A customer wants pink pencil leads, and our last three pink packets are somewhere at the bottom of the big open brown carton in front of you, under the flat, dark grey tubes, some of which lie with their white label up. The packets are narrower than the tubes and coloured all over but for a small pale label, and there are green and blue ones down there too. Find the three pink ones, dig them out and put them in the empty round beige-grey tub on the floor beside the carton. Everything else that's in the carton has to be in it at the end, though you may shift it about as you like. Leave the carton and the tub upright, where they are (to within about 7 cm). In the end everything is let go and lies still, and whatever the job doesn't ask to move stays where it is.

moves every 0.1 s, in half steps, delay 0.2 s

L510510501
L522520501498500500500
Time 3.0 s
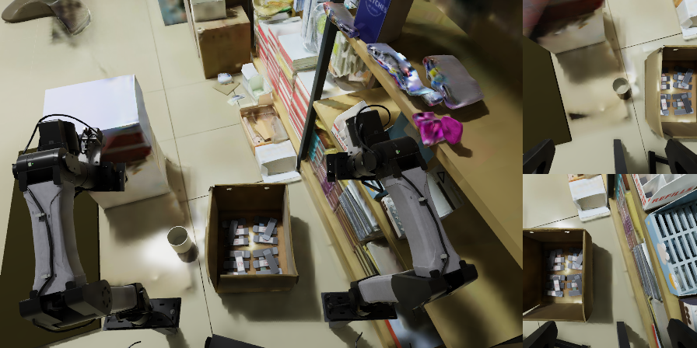C557 R557670363500589546600499502092 L403672357500589546600500501092

L551544506494498501493
L578556508494498501493
L598572510494494501489
L604580513494488501493
L607584519496484500489
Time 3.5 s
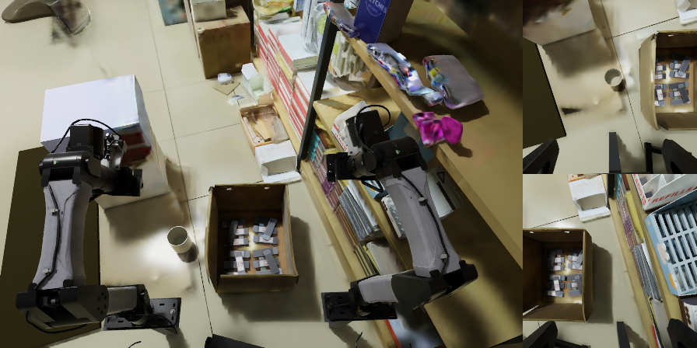C557 R557670363500589546600499502092 L417684357503593536600499496083

L608586523496480500492
L608594529494478501489
L611600531492480501493
L613600530492480501490
L615600530492482499493
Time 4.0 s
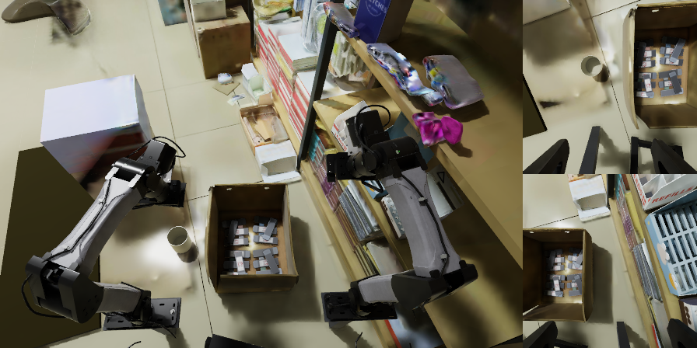C557 R557670363500589546600499502092 L441704357501597526600501496066

L618600528492482499489
L620602523492484499492
L618602526492486499490
L621598531495488495494
L611608533497488492492
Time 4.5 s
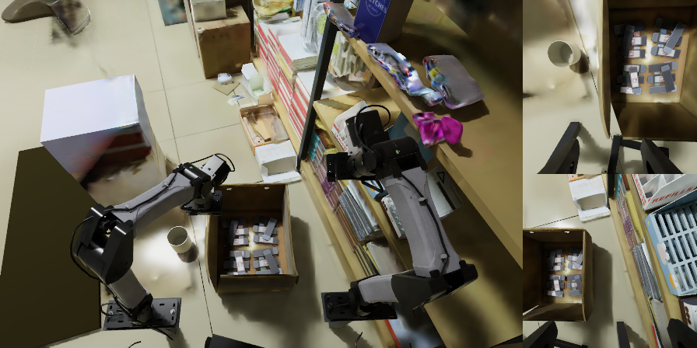C557 R557670363500589546600499502092 L462726359497599515600503500051

L602620526495490493495
L583634520495492493495
L573644519495494491500
L553650520499494488500
L543652521500496488500
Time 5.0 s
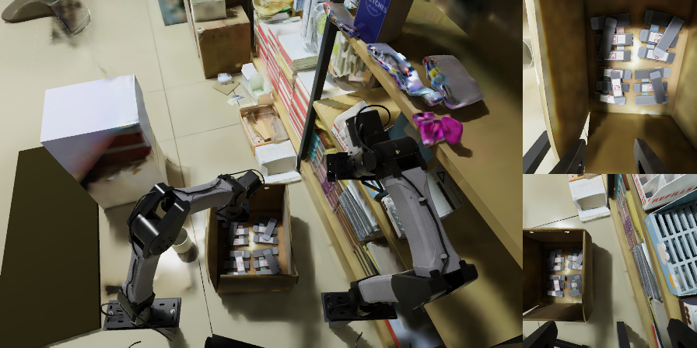C557 R557670363500589546600499502092 L481756363495599509600504504040

L533656520502498488500
L524662517503498490500
L518658514501498490500
L516650516501498490500
L523624519503500490500
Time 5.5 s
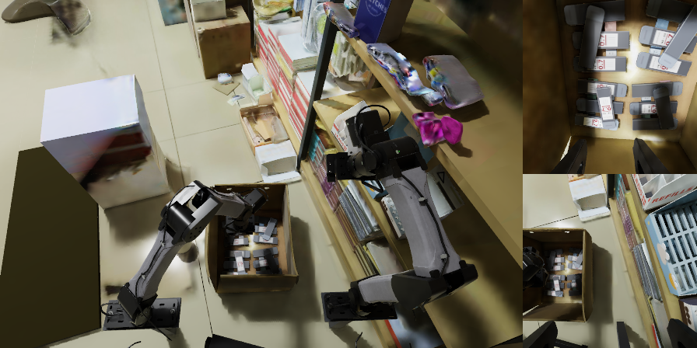C557 R557670363500589546600499502092 L483789364497600508600503505040

L523604521505498489500
L516586518503498492500
L512576513501498494500
L505560507
L500546504
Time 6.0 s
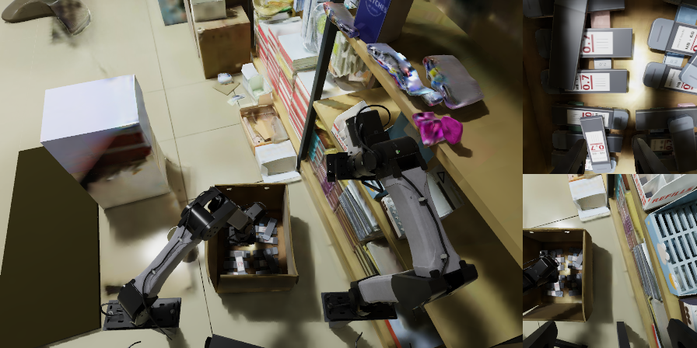C557 R557670363500589546600499502092 L485809366500599510600500504040

L498534500
L498530500
L498524498
L496518499
L494514497
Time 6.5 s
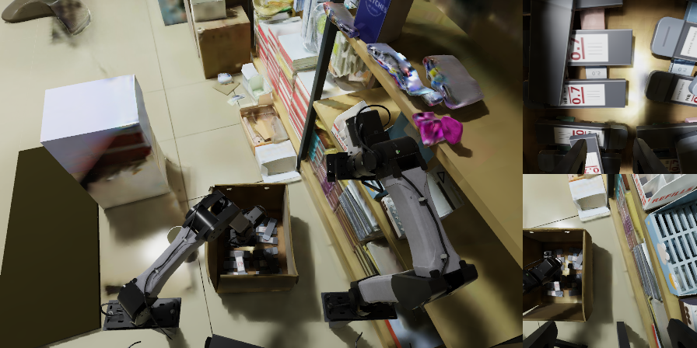C557 R557670363500589546600499502092 L486816367501599511600498504040

L494512497
L493514495
L493514495
L493512495
L493508495
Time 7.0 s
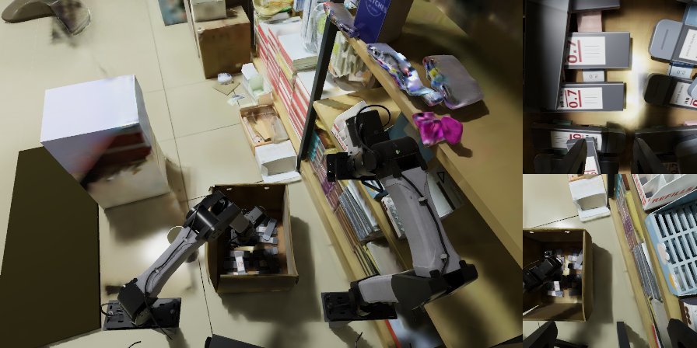C557 R557670363500589546600499502092 L487817367502599511600498504040

L496504497
L498500496
L498500496
L498500496
L498500496
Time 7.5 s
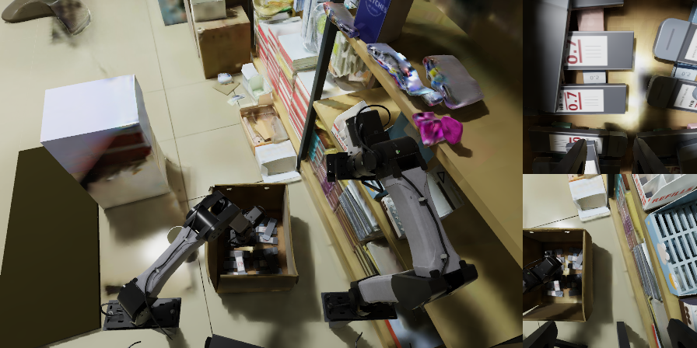C557 R557670363500589546600499502092 L486818367502599510600498505040

L496500497
L496500497
L498500496
L498500496
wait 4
L500506502498502498500
L503512506494502499500
L503520508490502497500
L501526508486502498500
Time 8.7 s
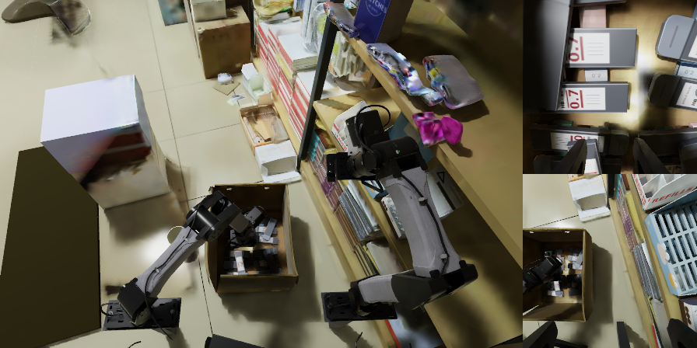C557 R557670363500589546600499502092 L486818367502600509600498506040

L496524502484502500500
L496522499486504500500
L495512493488506501500
L497506490492506501500
L497502492494506501500
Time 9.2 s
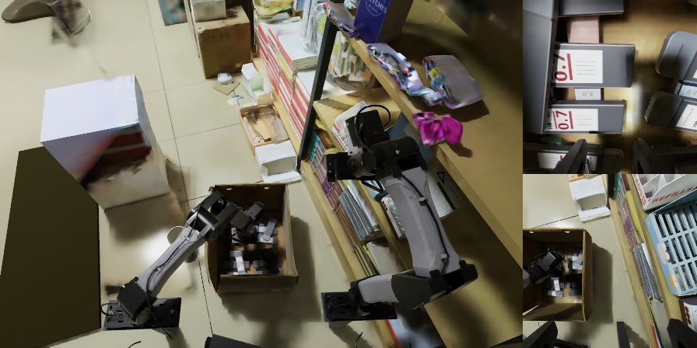C557 R557670363500589546600499502092 L487822370503600503600497508040

L497502494496506500500
L500502496
hold
hold
hold
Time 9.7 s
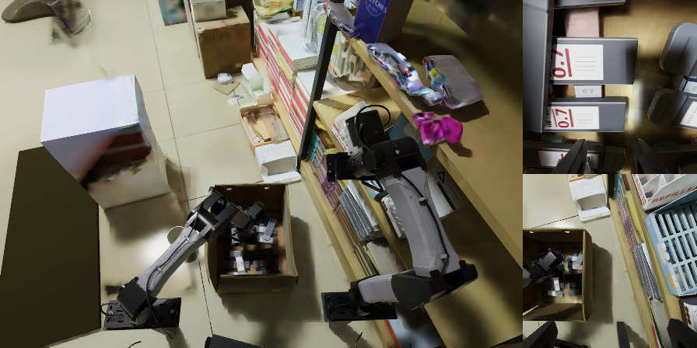C557 R557670363500589546600499502092 L487823369503600500600497506040

hold
hold
hold
hold
hold
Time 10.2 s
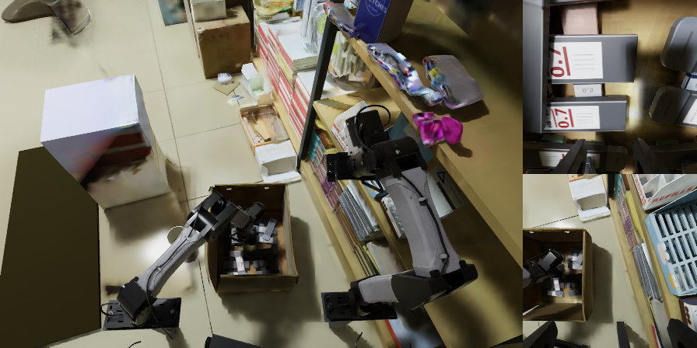C557 R557670363500589546600499502092 L487823368503600500600497505040

hold
L495506495
L491512489498498502500
L484520484497498504500
L479528476493498507500
L479528476495498507500
L481522480495500505500
L488514487
L491510491
L493506493
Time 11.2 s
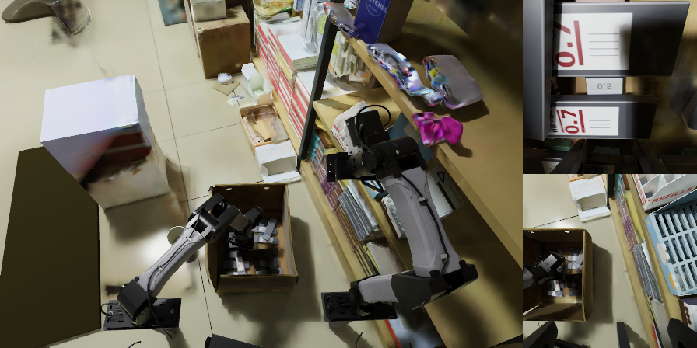C557 R557670363500589546600499502092 L483828364499600496600501505040

L495504495
L497504494
L497504494
L497504494
L497504494
L498504496
L498502496
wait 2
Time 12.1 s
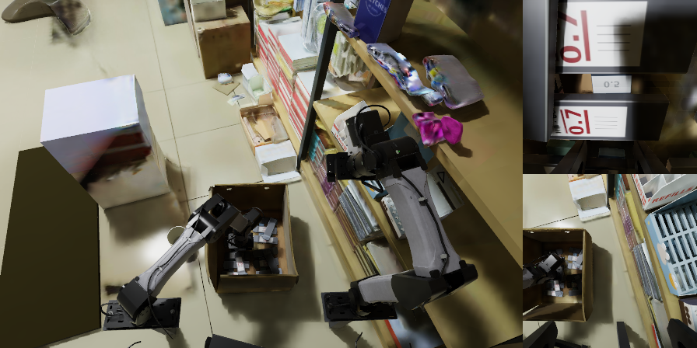C557 R557670363500589546600499502092 L482828363499600495600501505040

L502500504
L504498503
L502498504
hold
hold
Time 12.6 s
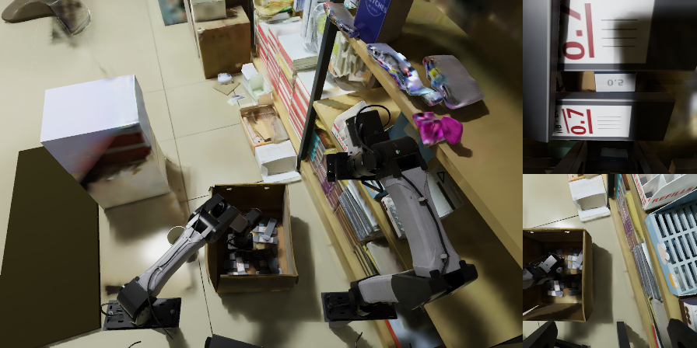C557 R557670363500589546600499502092 L482829363499600495600501505040

L501498512506500501500
L503498522510500501500
L502498534516500502500
L501498542523500503500
L500496550527498505500
L497494555529498506500
L494494551527498509500
L494494547527498509500
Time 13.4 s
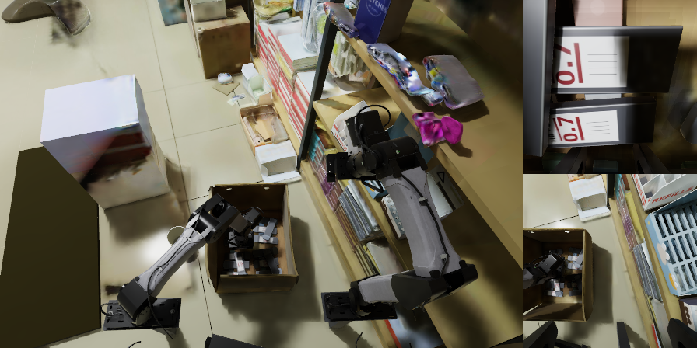C557 R557670363500589546600499502092 L484829368500600503600499505040

L492496535521498507500
L491500525515498506500
L489502511509498507500
L488506503505498507500
L486508500503498508500
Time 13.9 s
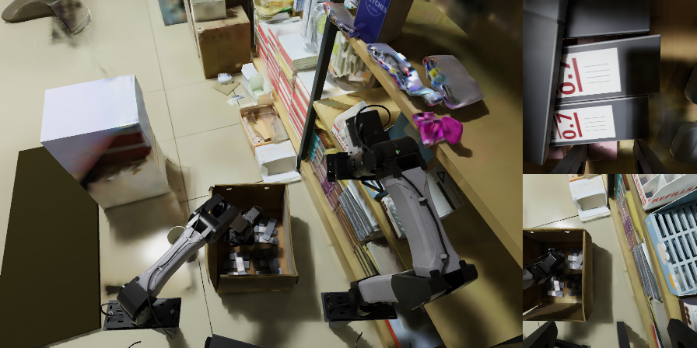C557 R557670363500589546600499502092 L484828372499599511600500505040

L486510498501500506500
L488506500503500506500
L488506501503498506500
L488506501503498506500
L490506501503500506500
L490506499503500506500
L488506500503498506500
L488506500503500506500
L488506501503500506500
L488506500503500506473
L490506501503500506473
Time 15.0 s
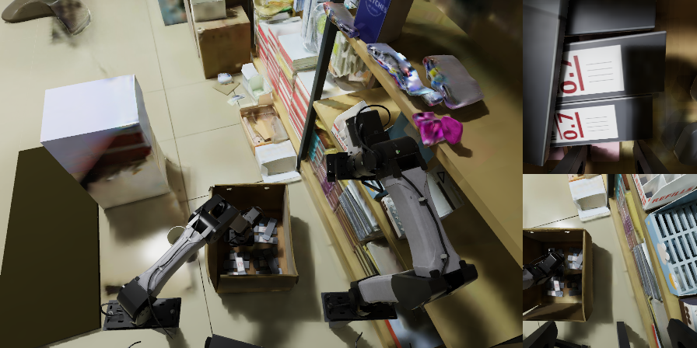C557 R557670363500589546600499502092 L483829372499599511600501505040

L488506500503498506486
L488506500503498506491
L488506500501500506491
L488504500501500506491
L488504500503498506490
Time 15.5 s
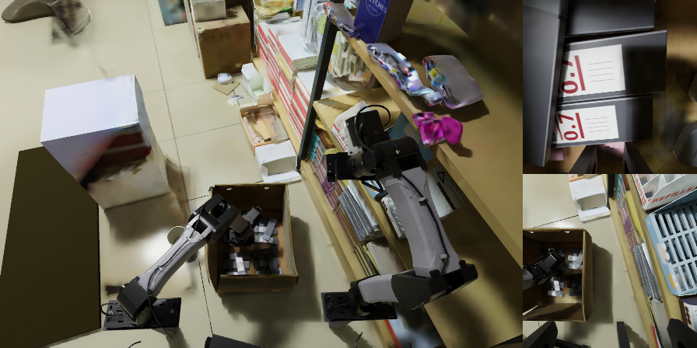C557 R557670363500589546600499502092 L483829372499599511600500505022

L490504499501498506490
L490504499
L490504499
L490504499
L490504499
L490504499
L490504499
L506470517502500500490
L523434535503500494490
L526416529491500493490
L529398523481500492490
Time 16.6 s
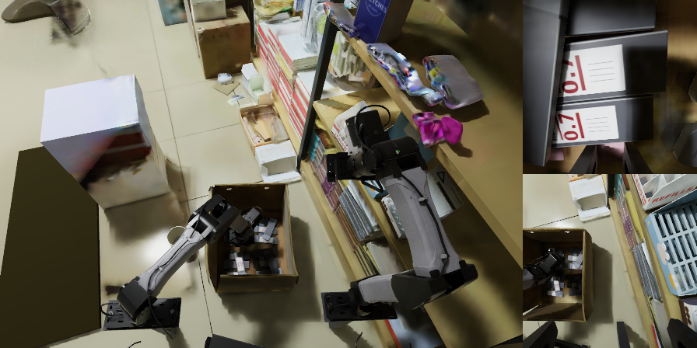C557 R557670363500589546600499502092 L483829372499599512600501505022

L529402502463500491490
L536410485448500488490
L546398478442500485490
L544390464434498486490
L539354457437494484490
